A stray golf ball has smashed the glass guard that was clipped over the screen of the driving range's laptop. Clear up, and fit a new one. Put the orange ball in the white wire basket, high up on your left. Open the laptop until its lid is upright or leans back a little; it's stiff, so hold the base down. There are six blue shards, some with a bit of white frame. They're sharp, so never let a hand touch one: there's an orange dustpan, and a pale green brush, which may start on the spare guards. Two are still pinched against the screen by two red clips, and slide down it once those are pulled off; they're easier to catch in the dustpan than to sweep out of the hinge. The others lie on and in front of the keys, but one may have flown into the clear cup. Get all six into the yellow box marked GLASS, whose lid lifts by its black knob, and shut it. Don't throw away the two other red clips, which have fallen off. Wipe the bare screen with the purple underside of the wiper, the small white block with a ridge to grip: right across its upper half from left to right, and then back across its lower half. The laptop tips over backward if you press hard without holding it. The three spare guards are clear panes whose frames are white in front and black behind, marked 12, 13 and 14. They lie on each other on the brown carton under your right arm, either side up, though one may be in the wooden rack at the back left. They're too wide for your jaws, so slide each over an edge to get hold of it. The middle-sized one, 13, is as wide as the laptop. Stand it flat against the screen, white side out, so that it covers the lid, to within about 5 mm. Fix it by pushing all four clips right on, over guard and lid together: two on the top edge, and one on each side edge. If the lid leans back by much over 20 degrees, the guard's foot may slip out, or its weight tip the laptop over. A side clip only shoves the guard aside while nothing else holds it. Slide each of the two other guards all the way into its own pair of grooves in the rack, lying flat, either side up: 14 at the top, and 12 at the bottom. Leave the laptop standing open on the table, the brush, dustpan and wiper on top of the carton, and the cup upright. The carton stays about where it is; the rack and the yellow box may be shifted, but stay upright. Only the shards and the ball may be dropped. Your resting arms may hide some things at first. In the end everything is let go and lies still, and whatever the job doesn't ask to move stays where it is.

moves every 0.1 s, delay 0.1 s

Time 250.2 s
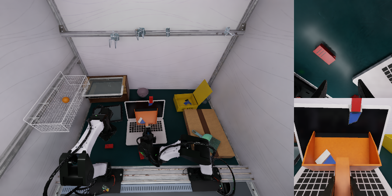C548 R497692350497512599600500503020 L439697339498599510567494574047

L532465540523528514500
L534462543525528513500
L539457547528527513500
L543454549530526512500
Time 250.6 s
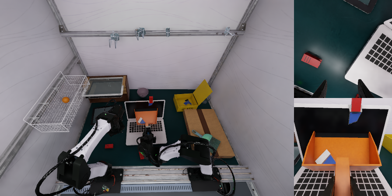C548 R497692350497512599600500503020 L450689347492595529588493547047

L549451552533523511500
L553449553534521510500
L557444555536518509500
L560439555538516508500
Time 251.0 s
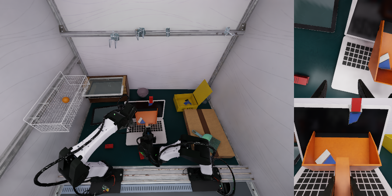C548 R497692350497512599600500503020 L466678359493583555598495520047

L562436554539512506500
L562434552539509504500
L562435549537505503500
L561437546536502501500
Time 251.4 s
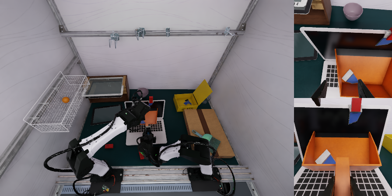C548 R497692350497512599600500503020 L486665372497563578600501503047

L556447539530500500500
L549456533526498498500
L535467526519497497500
L525475520515498496500
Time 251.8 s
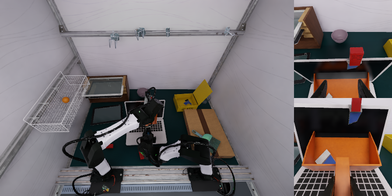C548 R497692350497512599600500503020 L502657381497546589600505501047

L514478513511498495500
L510479509509498494500
L508479507508499494500
L508481506507499494500
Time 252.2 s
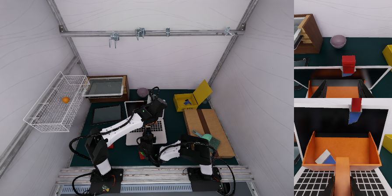C548 R497692350497512599600500503020 L503656383495542590600506503047

L508483505506500494500
L508484505506500494500
L507485504506500495500
L506490503504500496500
